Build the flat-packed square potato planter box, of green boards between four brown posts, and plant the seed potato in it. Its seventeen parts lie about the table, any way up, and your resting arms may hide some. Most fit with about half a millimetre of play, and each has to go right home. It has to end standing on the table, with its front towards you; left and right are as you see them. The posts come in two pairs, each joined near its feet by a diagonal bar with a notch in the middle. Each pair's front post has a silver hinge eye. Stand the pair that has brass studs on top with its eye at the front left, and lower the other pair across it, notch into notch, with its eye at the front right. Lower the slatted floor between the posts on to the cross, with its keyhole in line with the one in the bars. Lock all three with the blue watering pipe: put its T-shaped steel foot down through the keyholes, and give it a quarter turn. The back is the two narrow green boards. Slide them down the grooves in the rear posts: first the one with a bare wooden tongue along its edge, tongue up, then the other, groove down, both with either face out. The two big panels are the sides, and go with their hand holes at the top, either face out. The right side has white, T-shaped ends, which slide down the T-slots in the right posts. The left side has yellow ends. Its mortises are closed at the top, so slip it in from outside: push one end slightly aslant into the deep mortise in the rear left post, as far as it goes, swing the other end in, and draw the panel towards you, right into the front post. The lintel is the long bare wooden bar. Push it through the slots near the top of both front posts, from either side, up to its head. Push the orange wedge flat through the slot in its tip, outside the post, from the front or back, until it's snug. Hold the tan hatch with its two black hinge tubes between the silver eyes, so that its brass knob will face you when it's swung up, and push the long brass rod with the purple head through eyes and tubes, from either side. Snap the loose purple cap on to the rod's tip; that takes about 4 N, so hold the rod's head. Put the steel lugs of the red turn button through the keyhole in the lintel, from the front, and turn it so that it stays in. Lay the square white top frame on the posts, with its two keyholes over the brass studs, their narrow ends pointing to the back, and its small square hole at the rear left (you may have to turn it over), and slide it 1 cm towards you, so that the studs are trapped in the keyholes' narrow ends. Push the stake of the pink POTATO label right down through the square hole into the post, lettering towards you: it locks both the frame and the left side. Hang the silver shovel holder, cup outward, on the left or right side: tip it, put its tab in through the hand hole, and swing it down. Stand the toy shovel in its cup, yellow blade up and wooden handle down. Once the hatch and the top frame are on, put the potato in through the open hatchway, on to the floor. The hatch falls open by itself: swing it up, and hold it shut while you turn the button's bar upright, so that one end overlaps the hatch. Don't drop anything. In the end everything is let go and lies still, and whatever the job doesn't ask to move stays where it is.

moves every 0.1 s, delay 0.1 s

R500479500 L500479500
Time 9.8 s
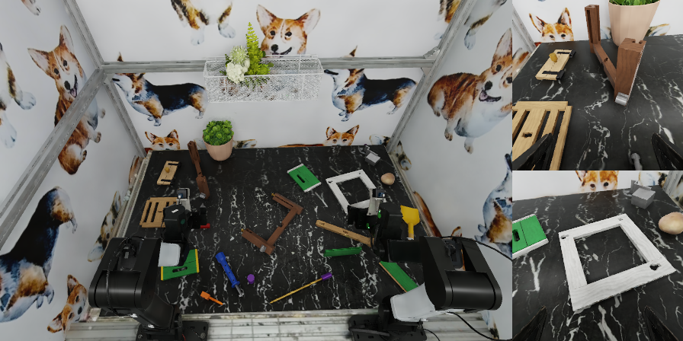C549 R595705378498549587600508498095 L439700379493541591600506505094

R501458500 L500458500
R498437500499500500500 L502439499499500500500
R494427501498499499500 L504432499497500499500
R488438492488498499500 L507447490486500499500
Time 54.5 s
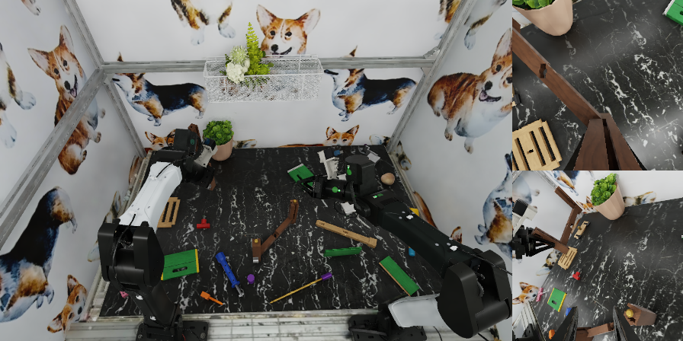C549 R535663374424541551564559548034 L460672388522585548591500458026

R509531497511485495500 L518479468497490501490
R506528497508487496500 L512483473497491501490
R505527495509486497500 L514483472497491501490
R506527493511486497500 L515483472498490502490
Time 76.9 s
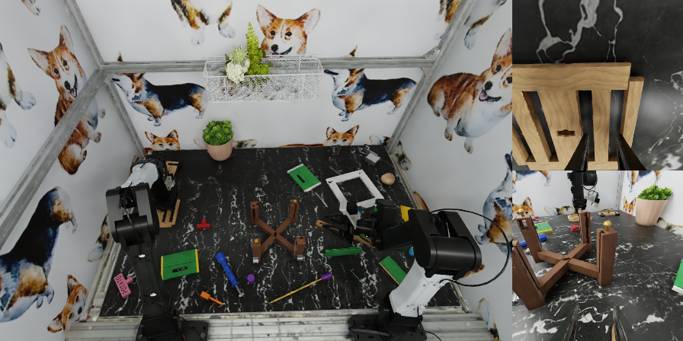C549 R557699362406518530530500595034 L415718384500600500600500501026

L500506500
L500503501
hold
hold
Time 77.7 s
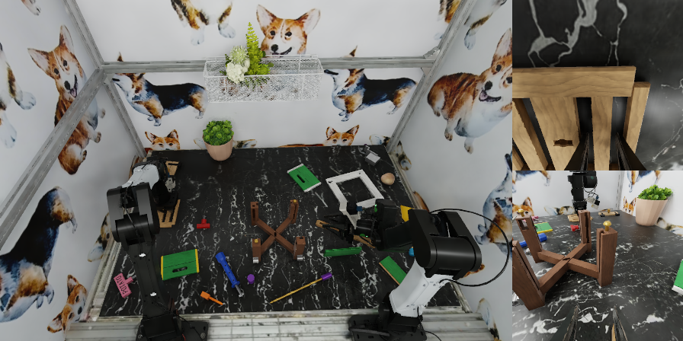C549 R557699362406518530530500595034 L415720384500600500600500501020

L500494500500500500487
L500487500500500500487
L500476500500500500487
L500465500
L500467501
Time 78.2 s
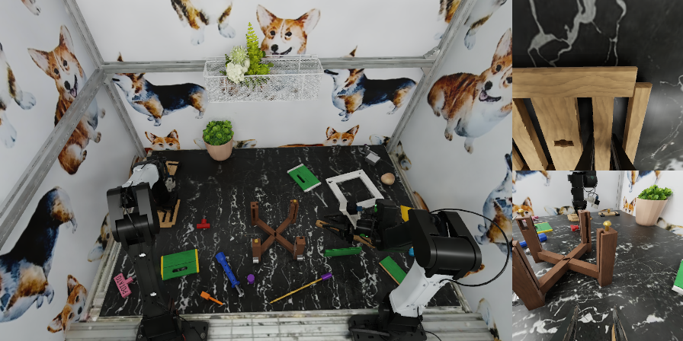C549 R557699362406518530530500595034 L415719384501600499600499501014

L500474500
L500481498
L500482499
L499482501
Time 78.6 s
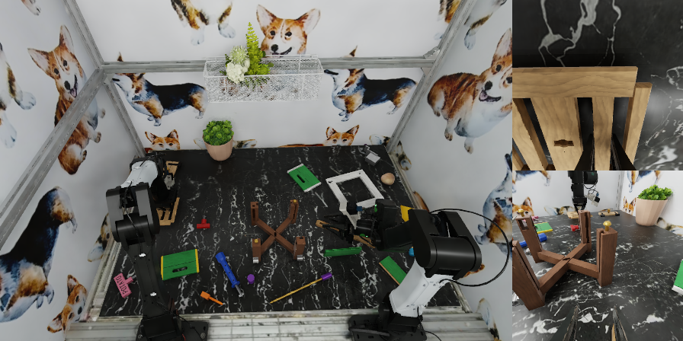C549 R557699362406518530530500595034 L415716383501600498600499501014

L499483503504500501490
L499485504504500501490
L499489504503500500490
L499495502
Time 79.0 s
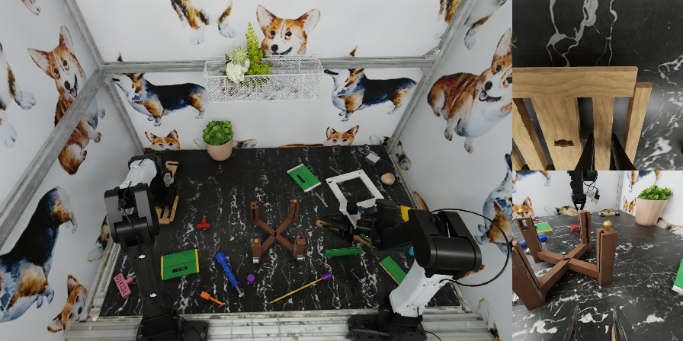C549 R557699362406518530530500595034 L415712384500600500600500501014

hold
L500503498
L500504499
L500504499
L499504499
L499503499
L499503499
L500503499
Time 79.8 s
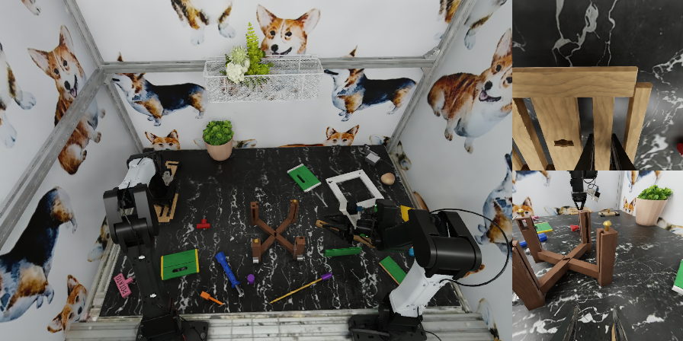C549 R557699362406518530530500595034 L415711384501600501600499501015

L500503499
L500503499
R489481496493498502500 L517492494502503493490
R478461492485496503500 L534480489505505486490
R470444489478494504500 L546468486508507480490
R468440489472494504500 L552455488512508477490
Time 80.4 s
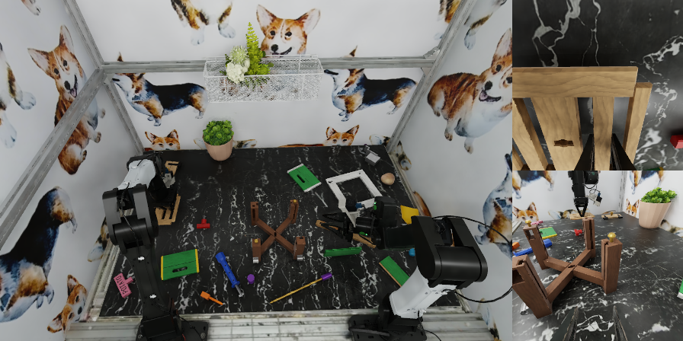C549 R553692361405517526527503596034 L419710381508600500600492499015

R470448487465496504500 L555451490513509476490
R471455485460497504500 L558454487512509474490
R471456484459496503500 L560459485510510473490
R471451486461496503500 L561460483509510473490
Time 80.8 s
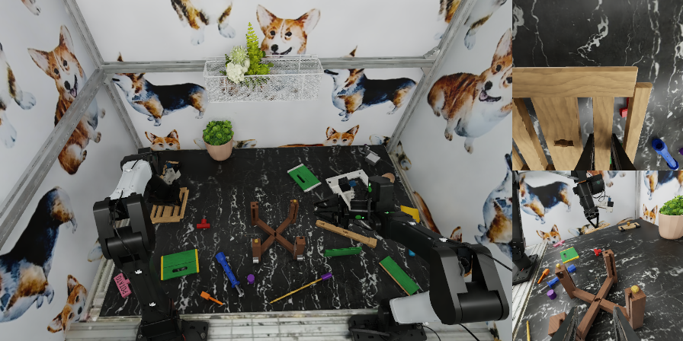C549 R543671358403517515519524595034 L431697377529595512595472491015

R471448486462496502500 L560458483510510473490
R471447485463496502500 L560456483511509472490
R471446485463496502500 L560454483511509472490
R471445486464496502500 L559453484511509472490
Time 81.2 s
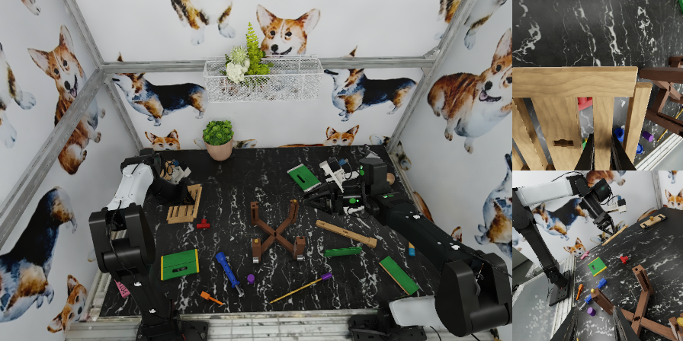C549 R533654354401517503511552585034 L447686372552584516585451480015

R481462490472498501500 L556456486511509473490
R490481495481500500500 L552458486510509474490
R498498499487501499500 L544464489509507477490
R499502500491501499500 L542464491509506478490
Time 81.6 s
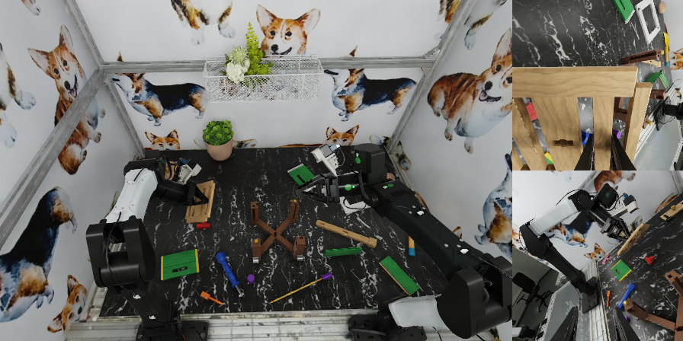C549 R527642351401515496508570571034 L461675367570569517571436470015

R499501500495500499500 L542463491509506478490
R499500500497500499500 L539464491509506479490
L540461491510506479490
R498499501 L541460490510506478490
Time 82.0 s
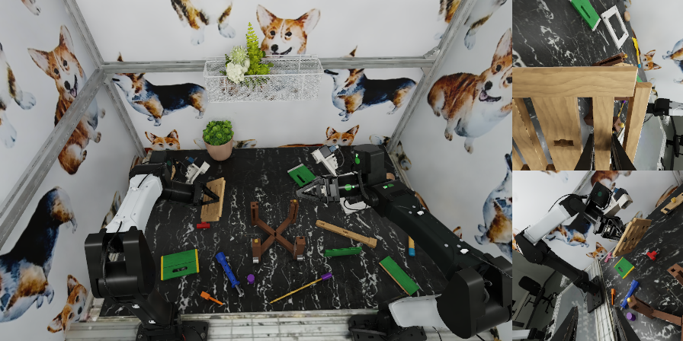C549 R527642351401515496509574567034 L471668364581555518558427463015

R498498501 L538462491510506479490
R499499502 L539460491510507478490
R499500502 L538458492511507477490
R500501502 L536461492510507479490
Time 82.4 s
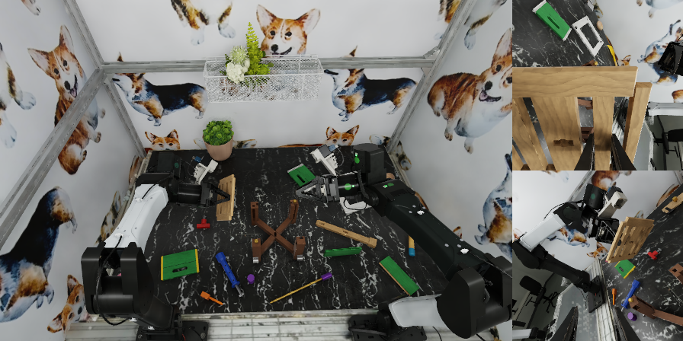C549 R527642350401515495508574567034 L481661360590540517544421456015

L537458491511507479490
L537455492512507479490
L537454491513508478490
L536452491513508479490
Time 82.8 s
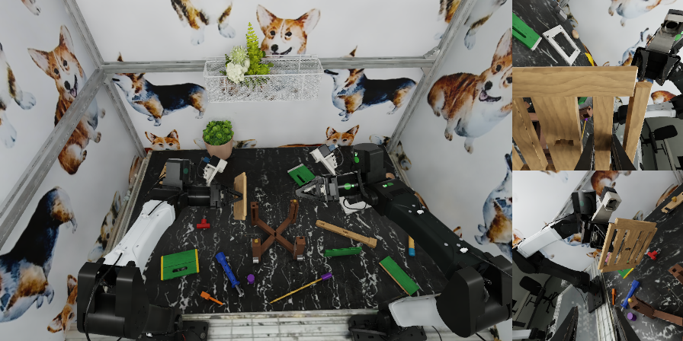C549 R527642351401516496509574567034 L491654357596523515528417452015

L534449491514507479490
L532449490515506480490
L525454490515505483490
L521458492514504485490
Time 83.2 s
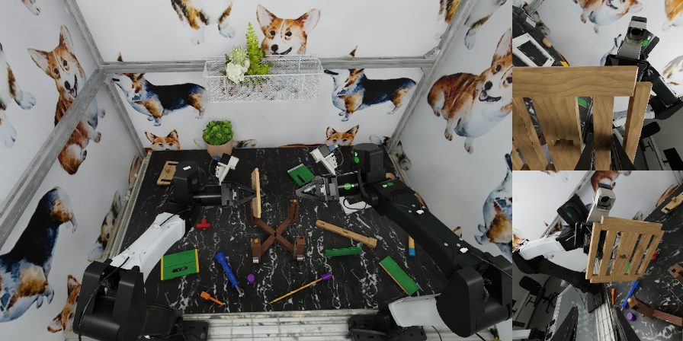C549 R527642351401516496509574567034 L502646354599506510510416446015

L517465495512502486490
L516474495510501488490
L514479495508501490490
L512481496507500491490
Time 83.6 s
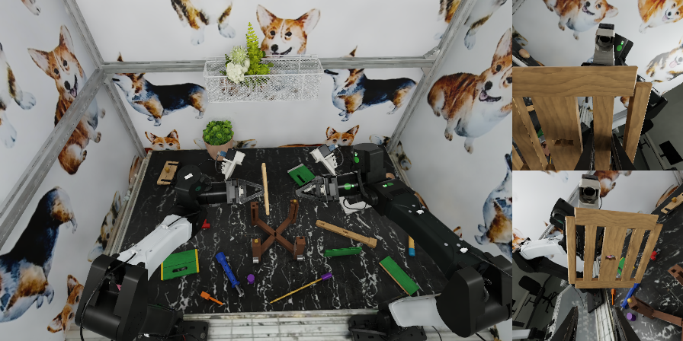C549 R527642351401516496509573567034 L507639352600495506499420440015

L510482497507500492490
L510484498507500492490
L509485498506499493490
L509485498506499493490
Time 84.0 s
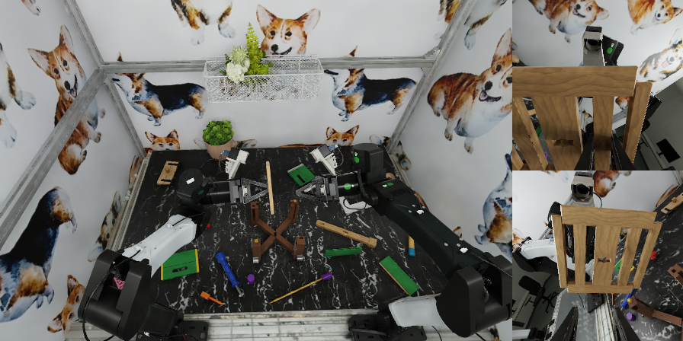C549 R527642351401516496509573567034 L509636351599490504494421439015

L507486498506499493490
L505488499506499494490
L504491500505499495490
L503492500505498496490
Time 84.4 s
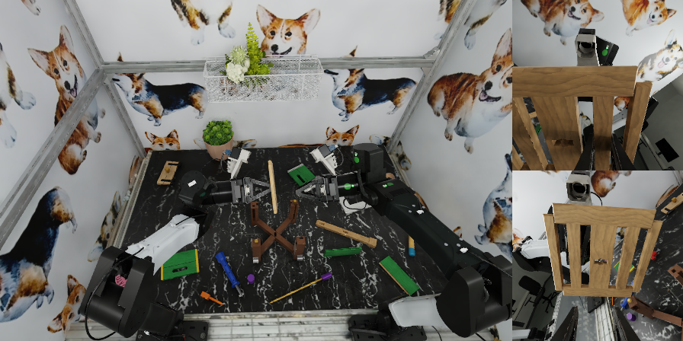C549 R527642351401516496509573567034 L511635350599487503492422437015

L503492500504498496490
L503493500504498497490
L503494500504499497490
L501496500503499498490
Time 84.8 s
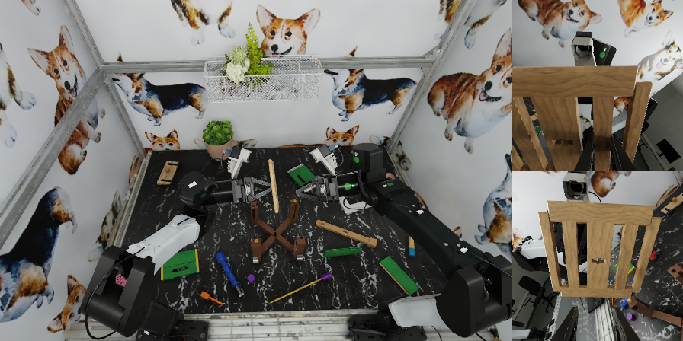C549 R527642351401516496509573567034 L511633350599485504491424436015

L500497500
L500498500
hold
hold
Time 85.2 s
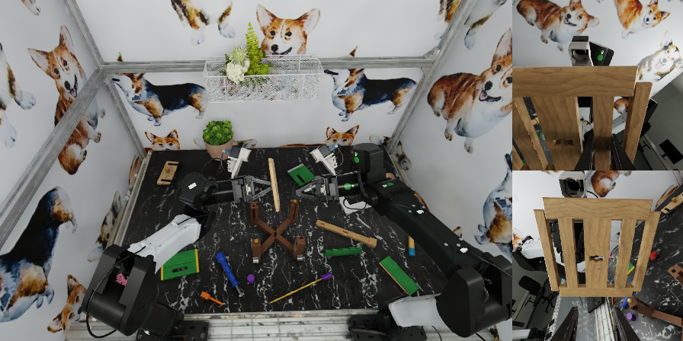C549 R527642351401516496509573567034 L511632351598483504490425434015

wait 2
R491501500
R484502501
R483501501
R483502502
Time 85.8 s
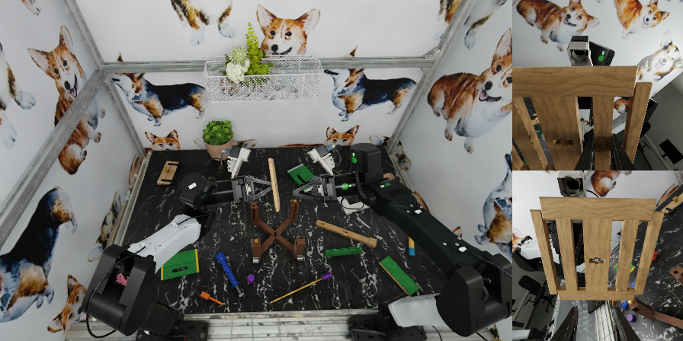C549 R524642351401516495508573567034 L512632351598483504490426434015

R485502503
R486502502
R487502502
R489502502
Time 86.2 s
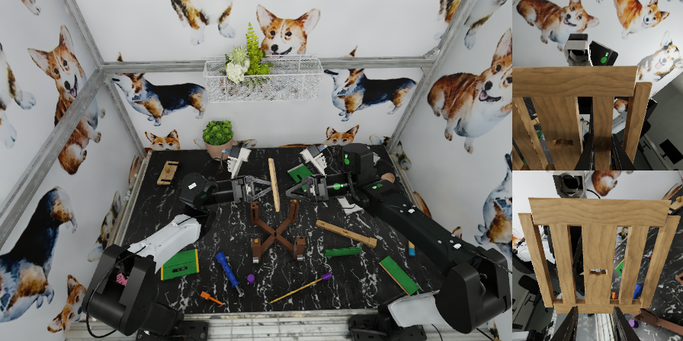C549 R520642351401516495508573568034 L512632351598483504490426434015

R489503502
R489503501
R491502501
R494502501
